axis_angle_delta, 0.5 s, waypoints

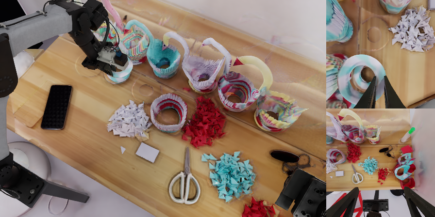R 275 -360 320, 46 -1 -89, -3 -100 0, 92. L 433 229 69, 1 -42 -91, -100 -4 1, 17. Camera 112 -144 778, 36 20 -91, 48 -88 0

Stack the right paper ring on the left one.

right position: 0.0 0.0 0.0
left position: 0.0 1.0 -1.9; rotation: -0.02 0.28 0.96 2.2; gripper: 1.3
